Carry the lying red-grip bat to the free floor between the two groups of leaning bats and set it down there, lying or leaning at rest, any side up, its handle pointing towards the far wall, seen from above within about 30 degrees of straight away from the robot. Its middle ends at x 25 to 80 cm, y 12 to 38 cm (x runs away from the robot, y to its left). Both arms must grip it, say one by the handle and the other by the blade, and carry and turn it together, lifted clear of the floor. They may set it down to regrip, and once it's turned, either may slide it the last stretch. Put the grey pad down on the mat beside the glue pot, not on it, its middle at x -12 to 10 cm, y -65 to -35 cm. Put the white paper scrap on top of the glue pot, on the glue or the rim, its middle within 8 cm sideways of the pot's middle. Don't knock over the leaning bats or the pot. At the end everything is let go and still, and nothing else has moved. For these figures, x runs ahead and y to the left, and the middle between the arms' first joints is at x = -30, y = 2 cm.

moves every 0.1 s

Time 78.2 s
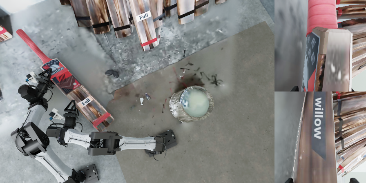C580 R408721275504521598520404520068 L369724325533520592511402517059

R496515497486499512506 L484496491496497506511
R495515496487499512500 L478490483496497507500
R491511487484498515500 L472481473497497508500
R487507477482498517500 L464473466497496509500
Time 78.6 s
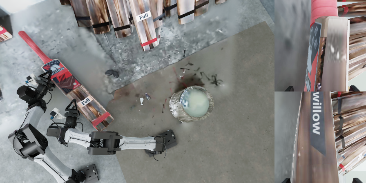C580 R409721275505522597522405521071 L368725320533525591513403522065

R487507478482498516500 L467474474499496508500
R485504472480498518500 L470469475499497509500
R487508465478497517500 L475469474497498509500
R489509464477497517500 L477472472495498509500
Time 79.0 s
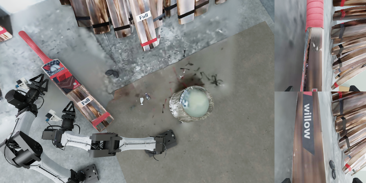C580 R406717271502528596531409526071 L361718312531528591517404524065

R491494463476497519500 L473463464497498508500
R493476464476497521500 L469459455498498507500
R496456467478497521493 L468457447498498505500
R497443469480496521493 L469456446499498504500
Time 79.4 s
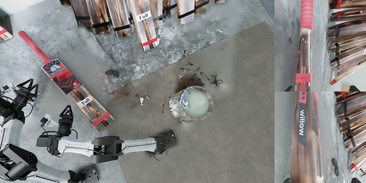C580 R406705264496535594540415534067 L354705300529530591520405525065

R504452478479494517494 L476462454499499504500
R510466486478493513500 L483470461499500503500
R508491490479493508500 L491484474
R508508499477490505500 L495493484
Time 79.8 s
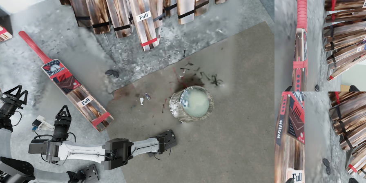C580 R412686262489540591545420540063 L349696291529530591521405525065

R512520510475489503500 L495496490
R507524507477490504500 L494496492499499503500
R503515509477489508500 L493495493499498503500
R501513508476486509500 L492494493500498504500
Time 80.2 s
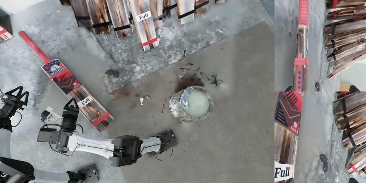C580 R420688271490548587540422547063 L350697290531531590520405526065

R506517509474484507500 L492493494500498504500
R507515514474483508500 L493493496500498503500
R507513516474483509500 L496494498
R505514513474481509500 L497497501
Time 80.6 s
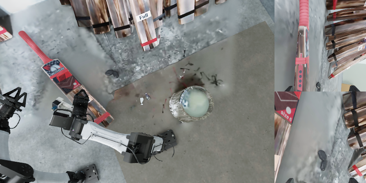C580 R432689282486561578533428562063 L348696288529531590522406526065

R493513500477483509500 L498499502
R492513498477482509500 L498499502
R495514501477481509500 L498498502
R502514506475480509500 L499498502
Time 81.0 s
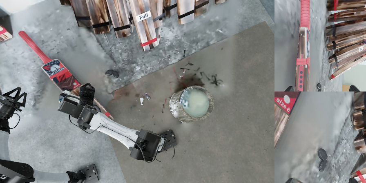C580 R439690290482570569525436572063 L348696288528532590522406526065

R499509502479484510500 L499498501
R497507501479483511500
R497509498477481510500
R502510503475480509500
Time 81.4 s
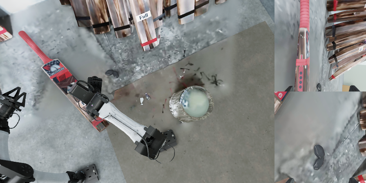C580 R447691298478578559518444581063 L348695288528532591522406526065

R498506499478484510500
R495504500479484511500
R494509499477482510500
R498512504475480509500
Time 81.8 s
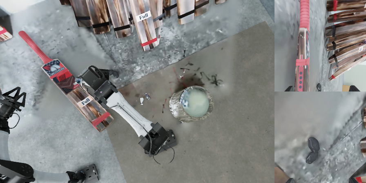C580 R454689305476582552512450586063 L348695288528532591522406526065

R495516500477484509500
R494524498476484509500
R493528497474482509500
R494527504473481510500
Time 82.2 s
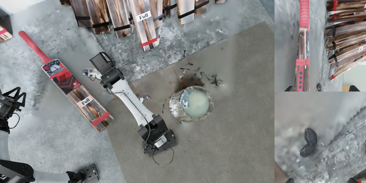C580 R462691315475589538502461592063 L348695288528532591522406526065

R497533508473483511500
R496539504473483511500
R488540497473484512500
R481539492475485513500
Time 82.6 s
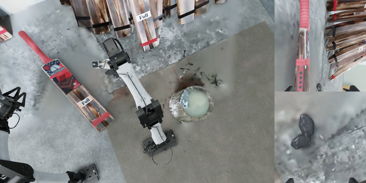C580 R470701325476594523491474596063 L348695288528532591522406526065

R478535489477488514500
R477531486479490514500
R477526487481493515500
R478522488482495515500
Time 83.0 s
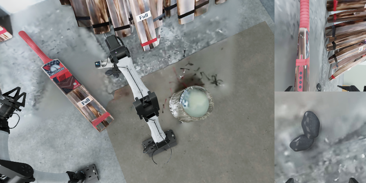C580 R470708328476596514482482597063 L348695288528532591522406526065

R477518487483497515500
R476516486484498515500
R476516485484498515500
R476516485484499515500
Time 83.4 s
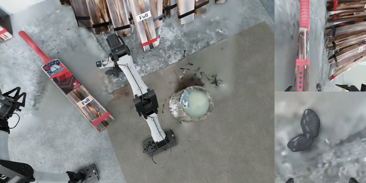C580 R470711329476596511479484596063 L348695288528532591522406526065

R477517487483499515500
R478518487483499515500
R478517486483500515500
R477514482484500515500
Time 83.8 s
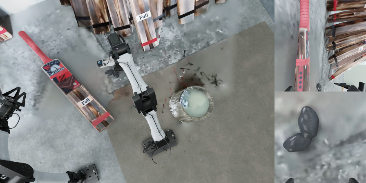C580 R471714331476597508478486596063 L348695288528532591522406526065

R476510481485501515500
R475508482486501516500
R475508482486501516500
R475508482486501516500
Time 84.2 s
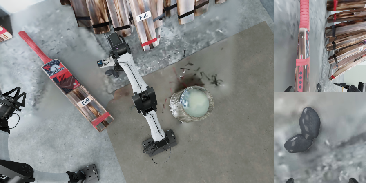C580 R470714330475596507477487597063 L348695288528532591522406526065

R476508483486501515500
R479507484487501513500
R481503487490501512500
R483496490493500511500
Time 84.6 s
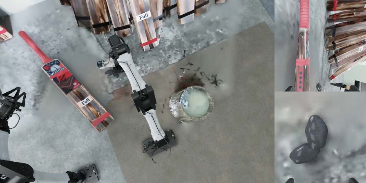C580 R468718328471596499480494598063 L348695288528532591522406526065

R485491492496499510500
R488491494497499508500
R491493496498499506500
R494494497499499504500
